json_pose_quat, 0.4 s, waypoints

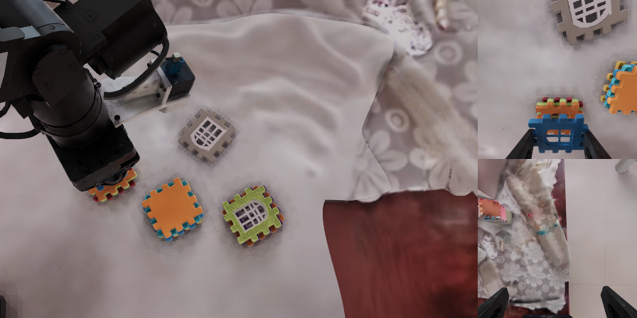R 270 -438 310, 45 2 -89, 1 -100 -2, 95. L 159 184 47, 0 3 -100, -91 -41 -1, 50. Camera -118 13 711, 36 4 -93, -11 -99 -9
{"right": {"position": [0.270, -0.438, 0.310], "rotation": [0.011, -0.972, -0.004, -0.233], "gripper": 0.095}, "left": {"position": [0.159, 0.184, 0.047], "rotation": [0.013, -0.839, 0.544, 0.011], "gripper": 0.050}}

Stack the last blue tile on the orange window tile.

{"left": {"position": [0.155, 0.188, 0.031], "rotation": [0.012, -0.838, 0.545, 0.008], "gripper": 0.040}}
